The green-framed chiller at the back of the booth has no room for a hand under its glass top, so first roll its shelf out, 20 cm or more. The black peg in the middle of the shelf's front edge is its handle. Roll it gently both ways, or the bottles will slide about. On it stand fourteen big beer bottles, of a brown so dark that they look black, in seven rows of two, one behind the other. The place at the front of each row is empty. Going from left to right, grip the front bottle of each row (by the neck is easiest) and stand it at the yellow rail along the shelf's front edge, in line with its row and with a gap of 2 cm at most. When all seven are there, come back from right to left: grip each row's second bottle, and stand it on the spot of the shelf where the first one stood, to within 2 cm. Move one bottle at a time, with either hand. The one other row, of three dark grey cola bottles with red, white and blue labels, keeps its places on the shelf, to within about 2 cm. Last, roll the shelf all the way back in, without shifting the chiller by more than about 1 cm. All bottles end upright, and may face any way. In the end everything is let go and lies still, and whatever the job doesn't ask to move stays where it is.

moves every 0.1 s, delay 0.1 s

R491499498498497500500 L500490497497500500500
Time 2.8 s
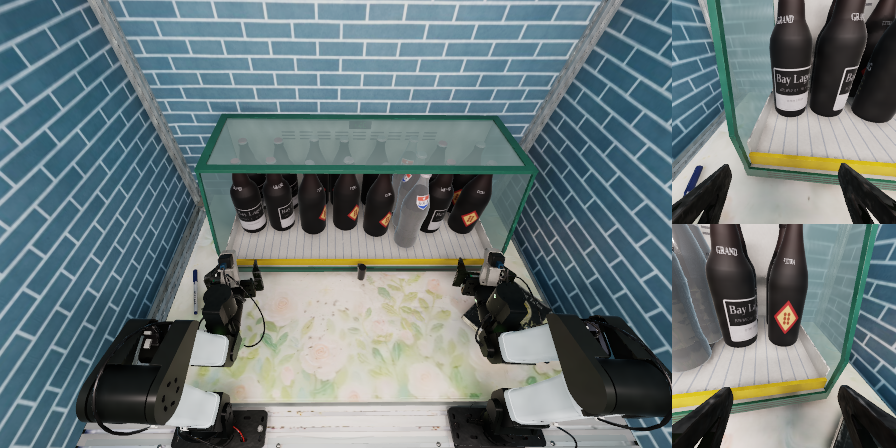C550 R602663356519513597598490482092 L434666356490516598599501510093

R482498496497494500500 L500479494494500499500
R472495493495490500491 L500465491492501499492
R465495491494488499491 L500461491488501498492
R463499490491487499495 L500474488481501498500
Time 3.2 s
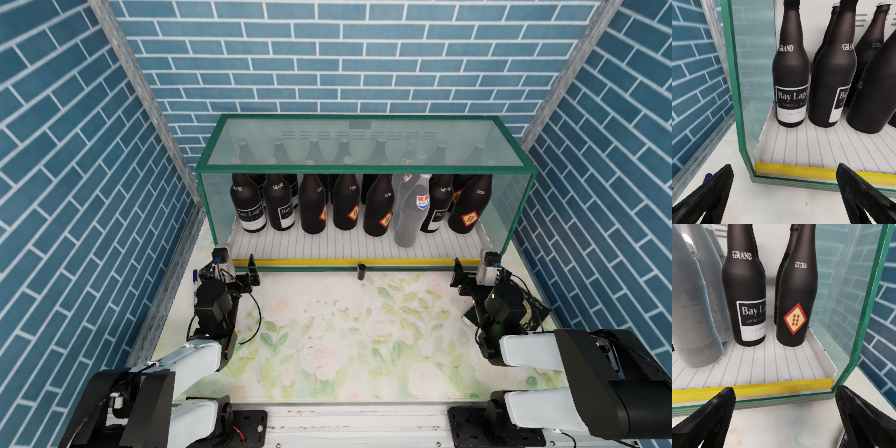C550 R595660354512514598599490489083 L434650354490512599599501510086

R472506492491490499500 L500499489479501498500
R472507493490490499494 L500504486477501498494
R469504495491489499494 L500499484476501498494
R462498495492486499500 L500479483479501498500
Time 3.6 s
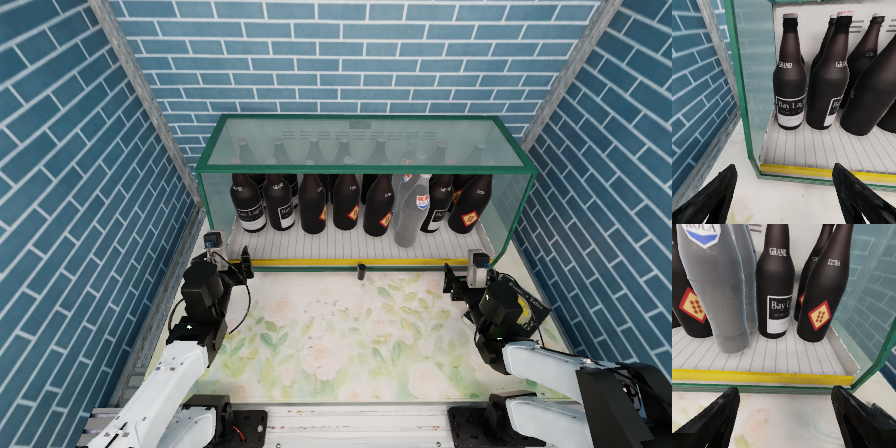C550 R585662352501523597599489501078 L434645352491529595600502509080

R470495497494489500500 L499475485486501498500
R470498497493489499494 L499478483485501498494
R467499496493488499494 L499483481482501497494
R461497496493486500500 L500473481482501497500
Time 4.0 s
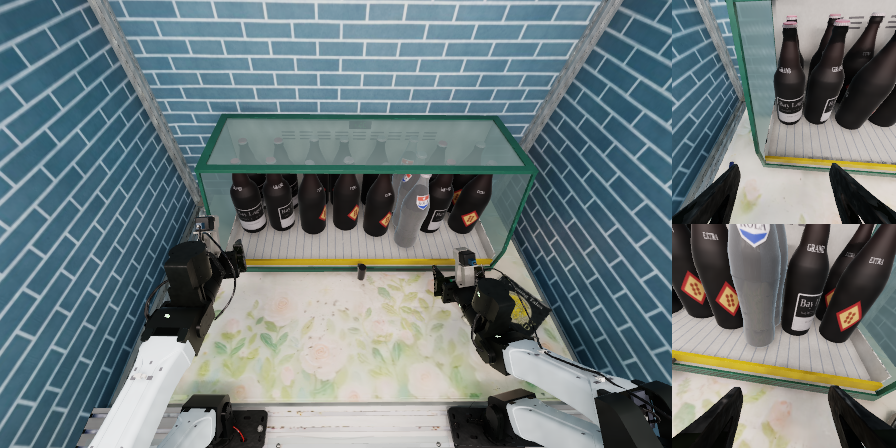C550 R575662351490529595598489514072 L434633349492539592600502508075

R469495497495489500500 L500477485486501497500
R468494498495489500495 L501481483484501497493
R464494499494489500495 L500483481482501497493
R457493499494487500500 L500473481482501497500
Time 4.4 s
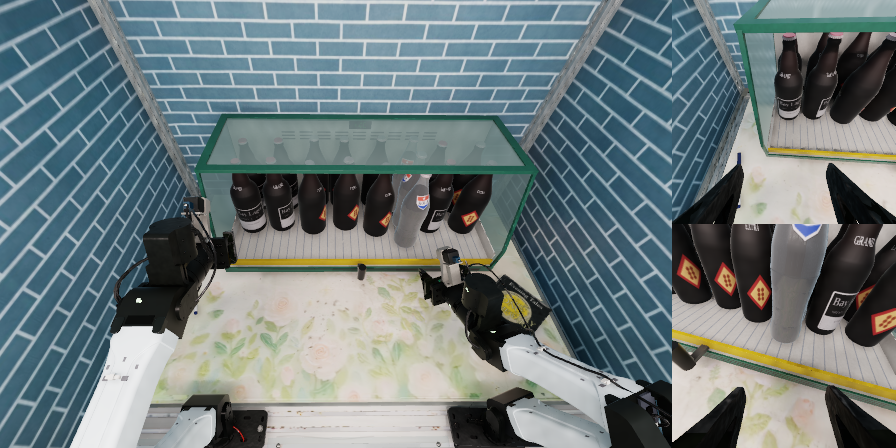C550 R566662350480535592596489525069 L433622347493548588600502507070

R465495500494489501500 L500477482486501498500
R465500500493490501495 L501480480485501498494
R462502500492489501495 L501481479483501498494
R453500501492487501500 L500472479482501498500
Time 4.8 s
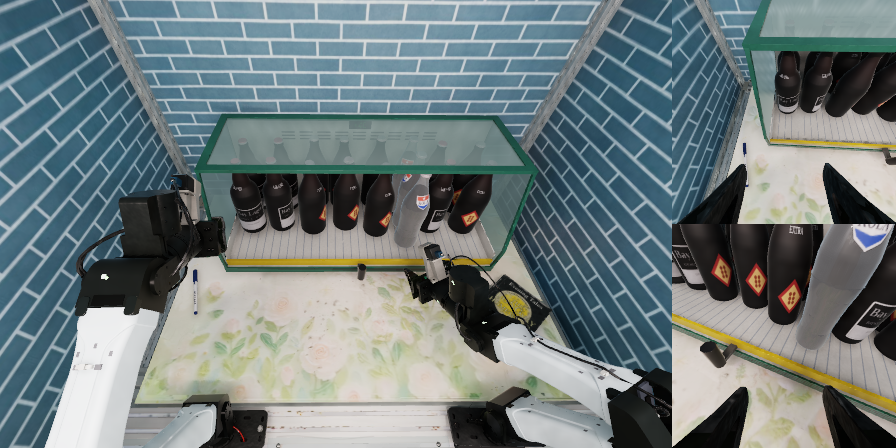C550 R554661350469540586592490538064 L433610344495557582600501506065

R464497501494490502500 L500480481486501498500
R467498502495491502500 L500490480487501498500
R469499502494491502500 L500501481487501499500
R466499503494491502500 L500497485489501499500
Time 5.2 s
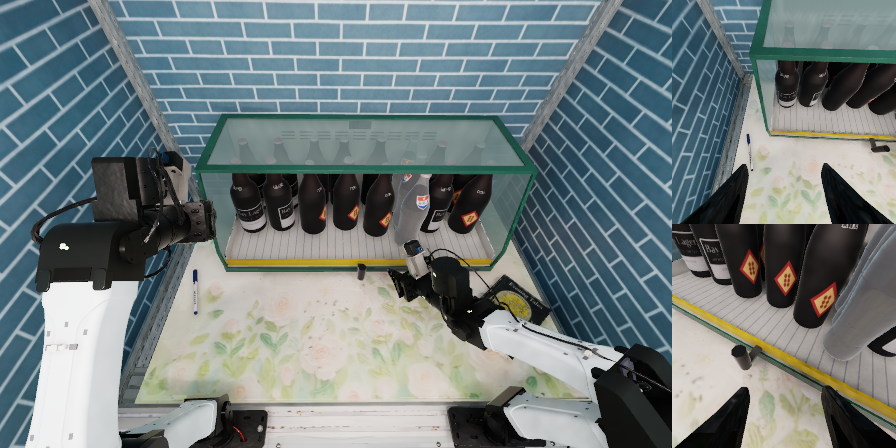C550 R543662351460545580587492548063 L433600341496564576600500506064

R469497502495491502500 L500496488492501499500
R474497501496493502500 L500496489493501499500
R482498500497495502500 L500499490495501500500
R484498501497496502494 L500500493496501500500
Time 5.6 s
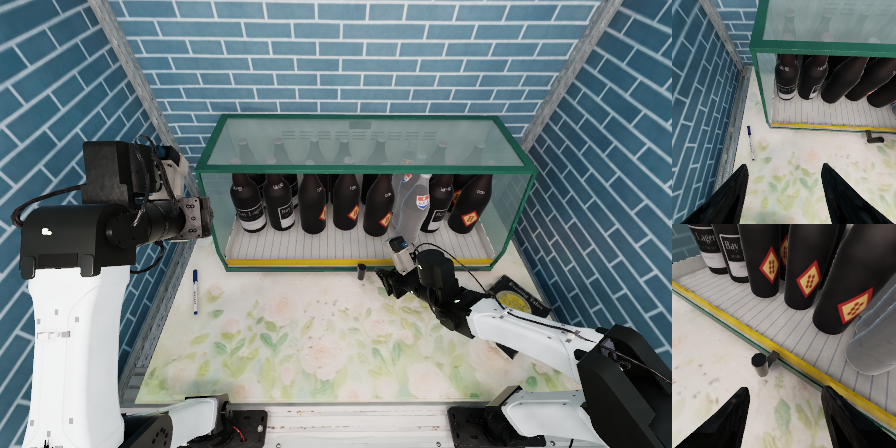C550 R534662352454549574583494556063 L433598339496569572600500505064

R485497501497496502494 L500502494497501500500
R485496502498496502500 L500500496
R485496501498496502500 L500500497
R485497501498496502500 L500499497
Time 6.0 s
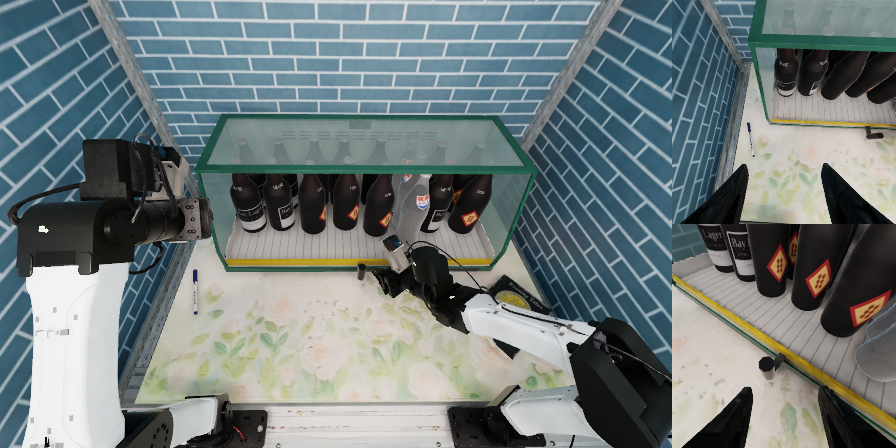C550 R531663353452551572581495558058 L433598338497571570600500505064

R485497501498496502500 L500499498
R487496501498497502500
R490496501499497502500
R492496500
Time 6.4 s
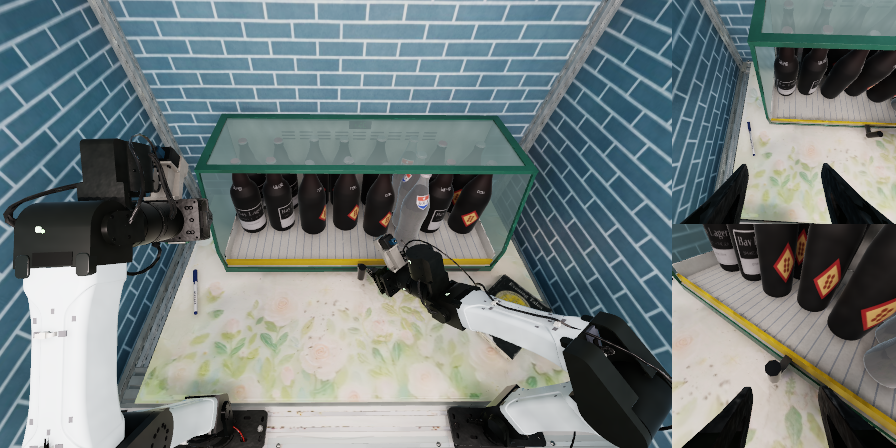C550 R529663353450552570580496560058 L433598338497571570600500505064

R493496500
R494496501
R494496501
R495496501
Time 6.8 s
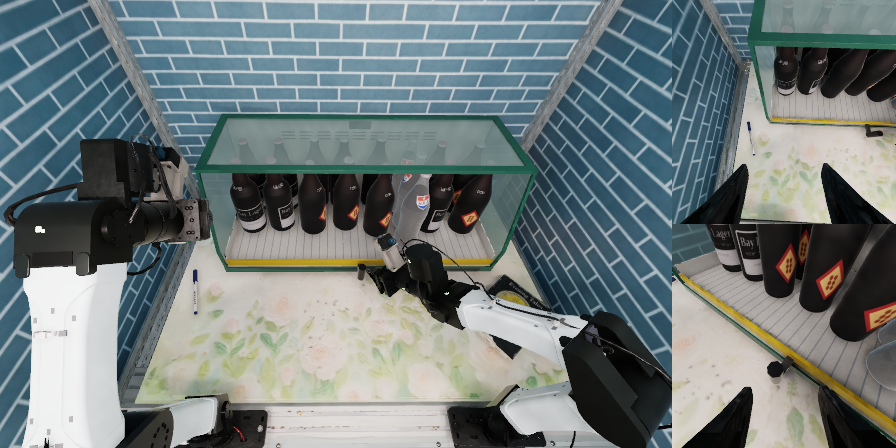C550 R528663353449551569579497561058 L433598338497571570600500504064

R497497500
R498499500
hold
hold
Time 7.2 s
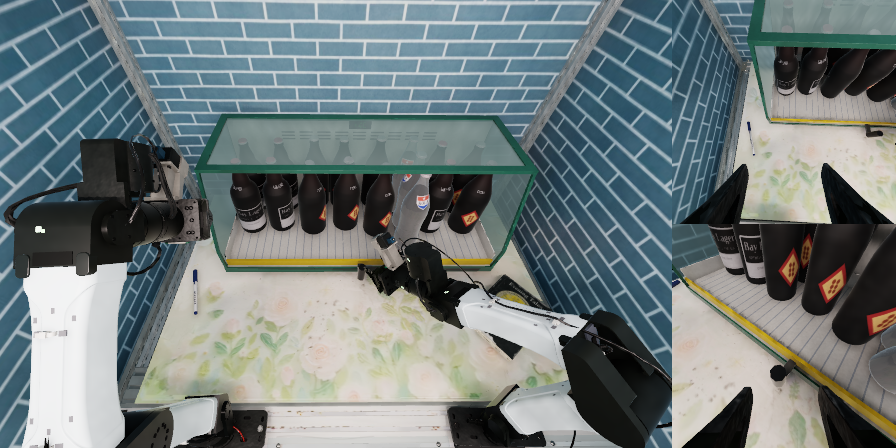C550 R527662353448551568579498562058 L433598338497571570600500504064

hold
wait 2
R497506502498501499500
R494512503497500498500
R489524507494500496500
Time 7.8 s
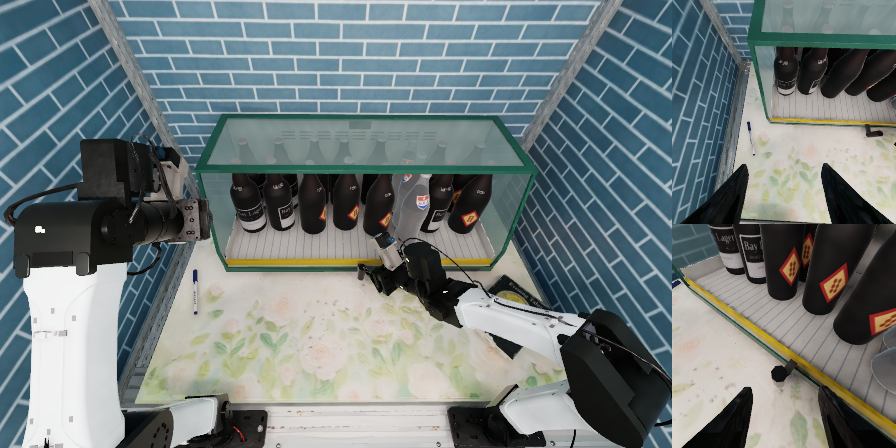C550 R526663354448552568578498562058 L433598338497571570600500504064

R487533509492501494500
R487537511492501493491
R489537511492501493491
R494531510494501494492
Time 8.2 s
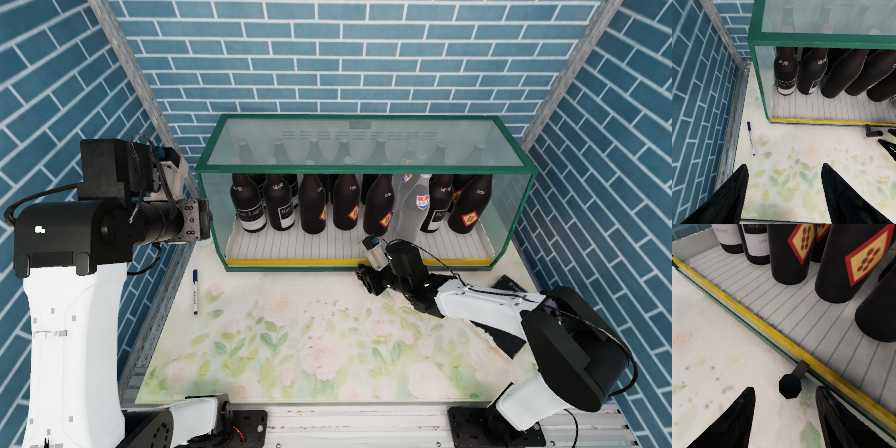C550 R520675357450561561577500564049 L433598338497571570600500504064

R497525510496502495500
R500514506498502497460
R502507503499502498460
R502502501500501499473
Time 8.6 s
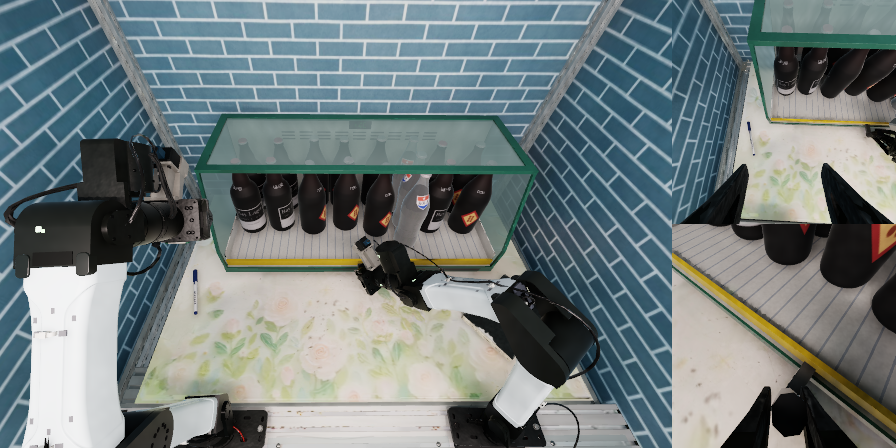C550 R520680360453565560579499562023 L433598338497571570600500504064

R500502499500500500478
R500502499500500500478
R500502499500500500478
R500502495
R500502491
R501502483
R501502474
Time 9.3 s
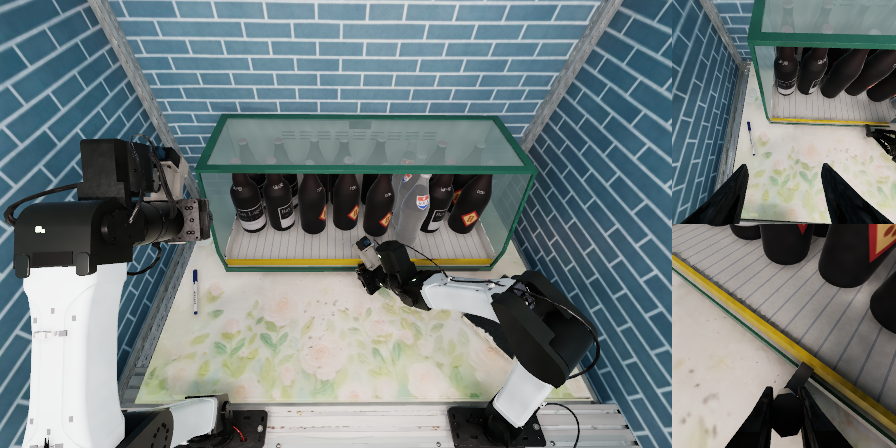C550 R520680359453565560579499562023 L433598338497571570600500504064

R501502461
R501502449
R502503439496499498490
R502503432495498498490
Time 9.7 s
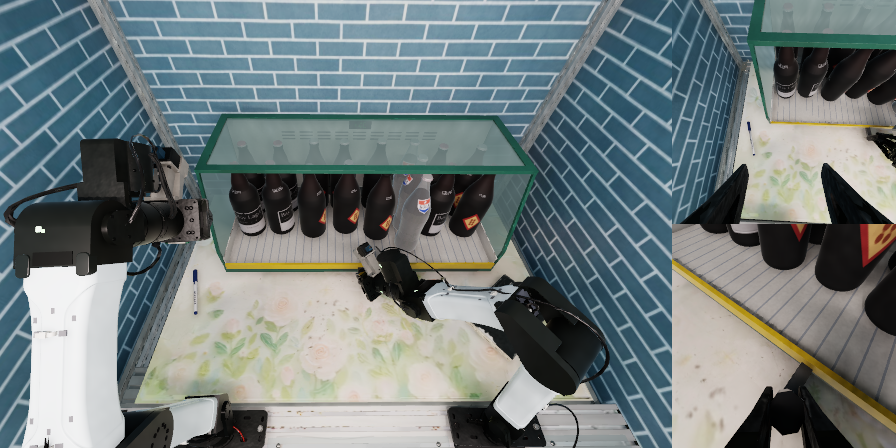C550 R520680353454562564580497560023 L433598338497571570600500504064

R502503443495498498490
R502502443495498498490
R501502444496497498490
R501502458497497499490
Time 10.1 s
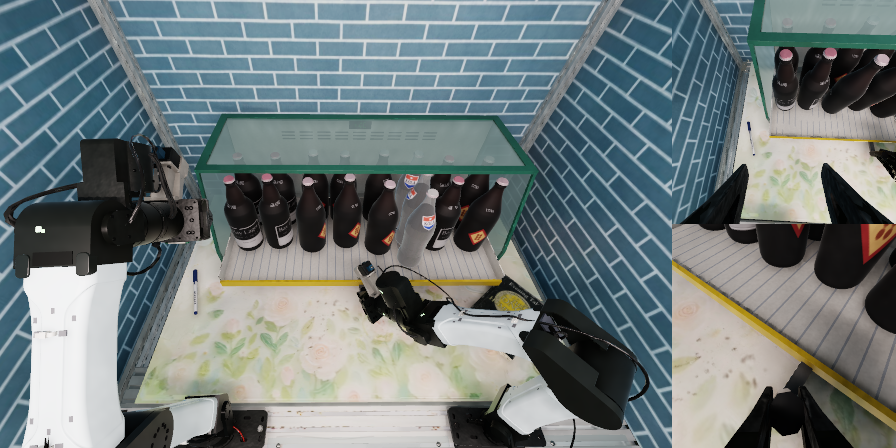C550 R520680338455564563580498560023 L433598338497571570600500504064

R501501457498497499490
R501501453498497499490
R501501462
R501501457
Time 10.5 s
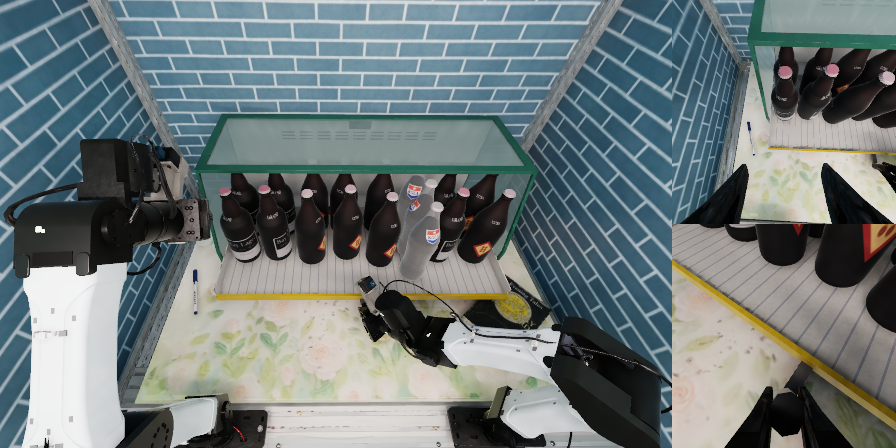C550 R520680327455564562580498560023 L433598338497571570600500504064

R501501452499497499490
R501501461
R501500456500497499490
R500500452500497500490
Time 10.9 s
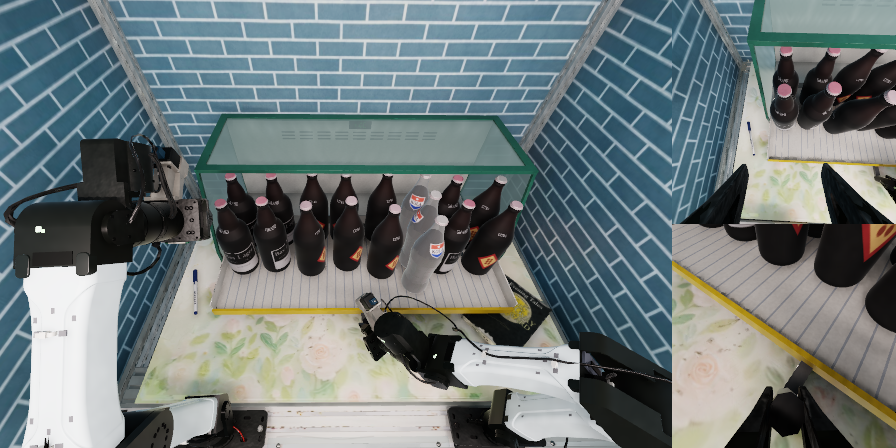C550 R520680317456565562581498559023 L433598338497571570600500504064

R500500462500497500490
R501500460500496500490
R500500457499496500490
R500500459500496500490
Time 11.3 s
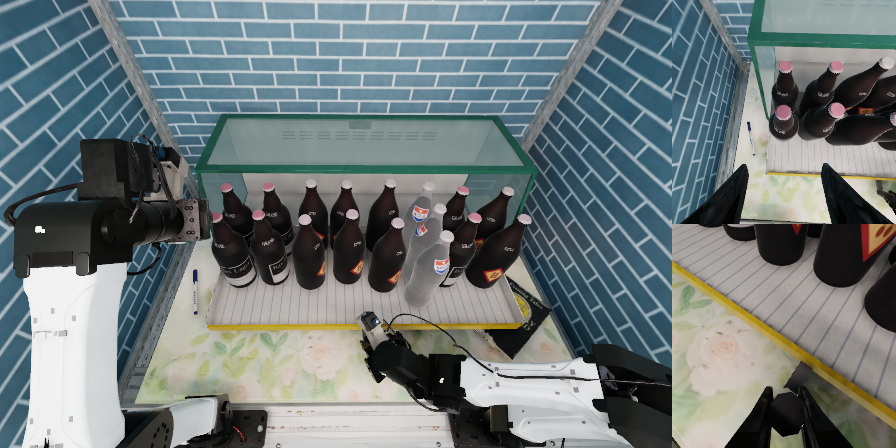C550 R520680306456565563581498559023 L433598338497571570600500504064

R500499460500496500490
R500499468500496500490
R500499475500496500490
R499499485500496500490
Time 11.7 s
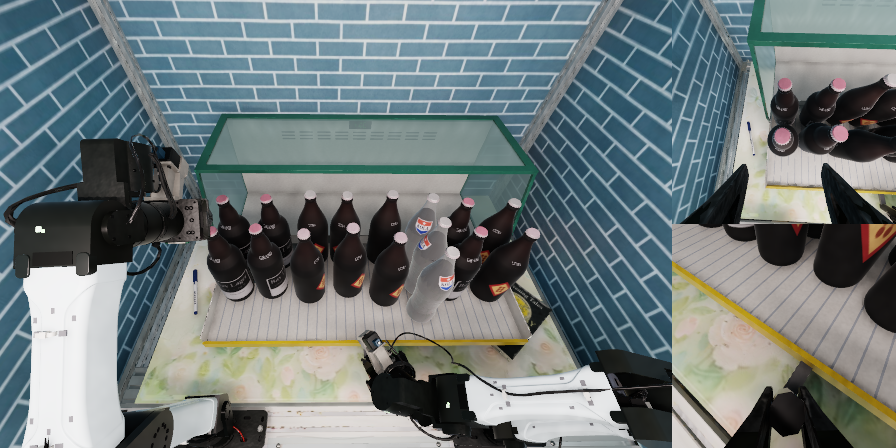C550 R520680297456564563580498559023 L433598338497571570600500504064

R499499493500497500490
R499499498501497500527
R499499500501497500527
R499499500501498500523
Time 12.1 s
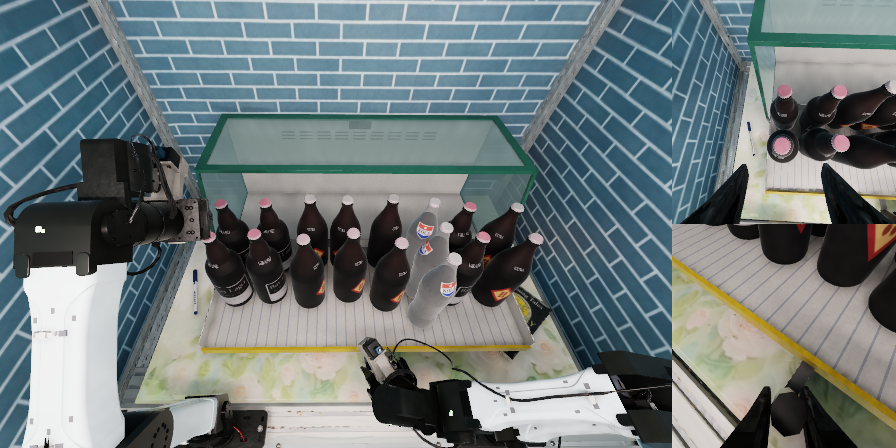C550 R519680293454565560579499562049 L433598338497571570600500504064

R501498502
R502499502
R502499502
R504492499501499504500 L499504500503499500500
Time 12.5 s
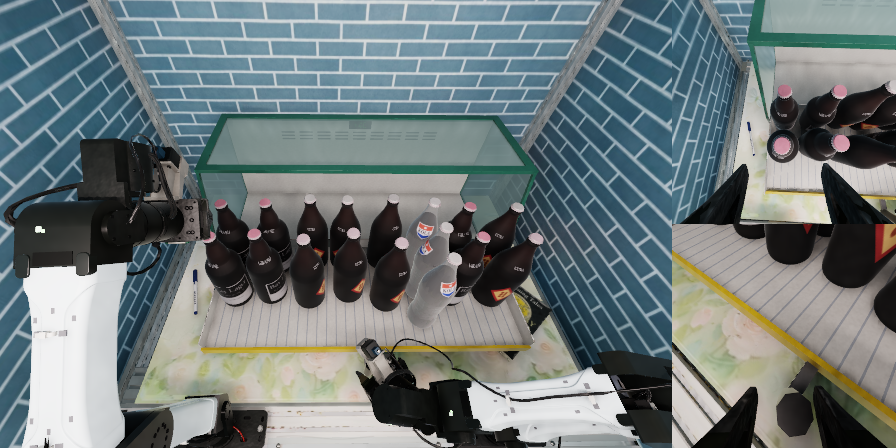C550 R519680293453565560578499563049 L433598338497571570600500504064

R506484497501499508500 L498507499505499501500
R509473493501497515506 L497511498508499501500
R509466489500496519506 L497507498511498501500
R511463488500495521507 L496505500514498501500
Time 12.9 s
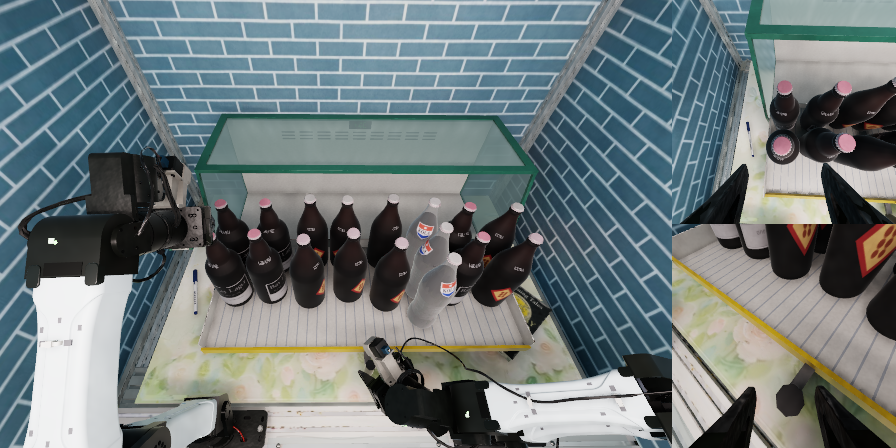C550 R521672292443557559576509565055 L433603337497569572600500505064

R510462489500495521500 L496503502515498501500
R510464492500496511500 L495502504513498501500
R510466494501497501500 L496500504512498501500
R510466495501498494500 L496499505511499501500
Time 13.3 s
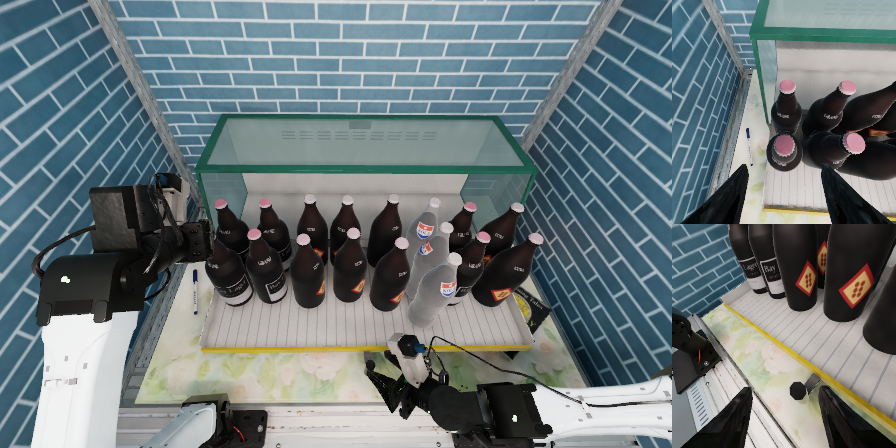C550 R523658290430542558570524567059 L432606336496562579600500506064

R510464496501499491500 L497499503508499501500
R514466499502500489500 L498496502505499500500
R516467501502500487500 L499495502504500500500
R515481502502501488500 L500498500
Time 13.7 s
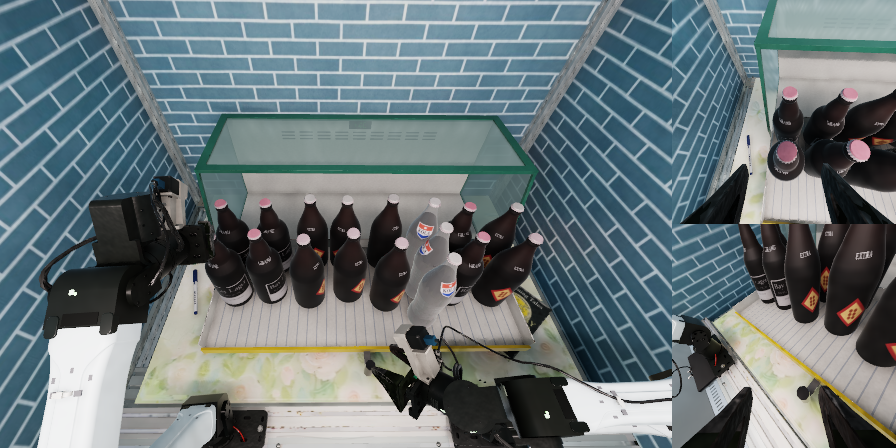C550 R524642288430544556569521569059 L431606337495556582600500507064

R515480503502501488500
R516480503502501487500
R515469503503501487500
R512477503502501490500
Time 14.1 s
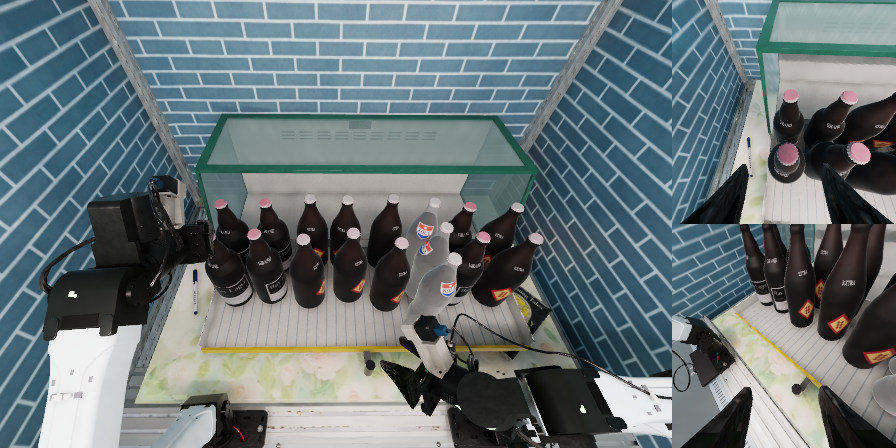C550 R526630288432547556569516570059 L431606337494555583600500507064

R515479505502502489500
R518480507503502487500
R519469509503502487500
R516478508502502490500
